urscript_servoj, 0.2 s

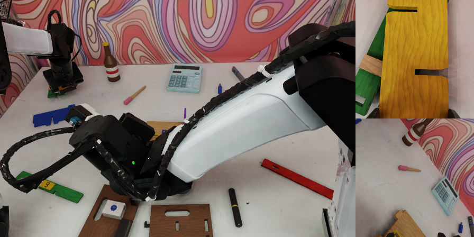R joints 76 107 59 18 59 -20, 247 92 137, 94 23 -26, 35 -62 70, 35. L joints 1 133 104 -33 -20 -32, 550 374 32, 43 35 -83, 63 -78 0, 58. Camera -127 -34 495, 74 2 -68, 0 -100 -3
servoj([1.3297, 1.8669, 1.0231, 0.3213, 1.0238, -0.3538]) # right
rq_move(162) # right
servoj([0.0161, 2.3238, 1.8157, -0.5692, -0.3538, -0.5631]) # left
rq_move(102) # left

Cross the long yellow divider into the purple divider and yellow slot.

servoj([1.3197, 1.9237, 1.0974, 0.3745, 1.0403, -0.5227]) # right
rq_move(161) # right
servoj([-0.0483, 2.2019, 1.7768, -0.6591, -0.3902, -0.6689]) # left
rq_move(210) # left
